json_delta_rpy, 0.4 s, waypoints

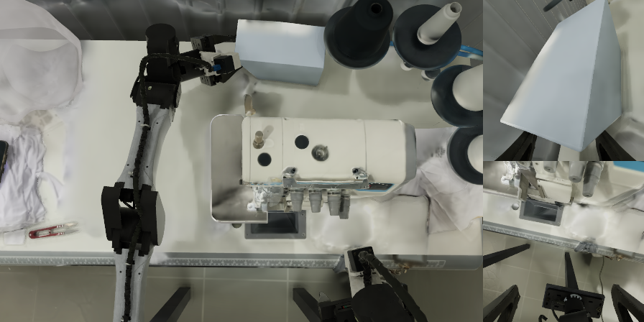R 173 -161 244, 35 8 -93, 21 -98 0, 93. L 657 30 68, 40 -88 -26, -82 -22 -53, 59. Camera 286 29 925, 15 -1 -99, 1 -100 2

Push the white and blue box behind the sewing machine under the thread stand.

{"right": {"position": {"x": 0.1, "y": 0.1, "z": -0.4}, "rotation": {"roll": -0.2, "pitch": 0.0, "yaw": 0.1}, "grip": 1.00}, "left": {"position": {"x": -4.2, "y": -29.5, "z": -3.5}, "rotation": {"roll": -0.1, "pitch": 0.3, "yaw": -0.2}, "grip": 0.63}}
